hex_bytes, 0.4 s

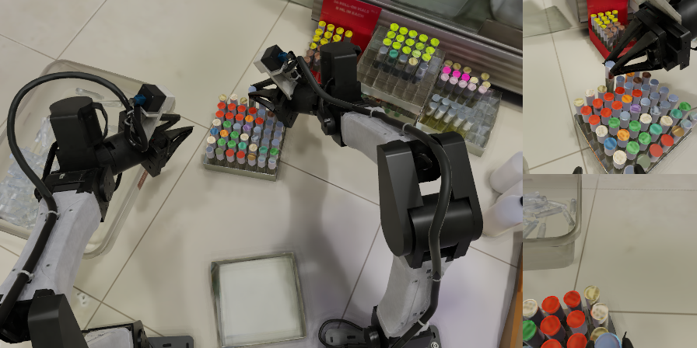R -8 726 483, -84 38 39, 42 0 91, 14. L -137 668 377, 68 39 62, 68 -1 -74, 28. Camera 845, 0 92 39, 100 0 0

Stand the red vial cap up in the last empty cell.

7E7807808800800800E91800800800800800800B2B
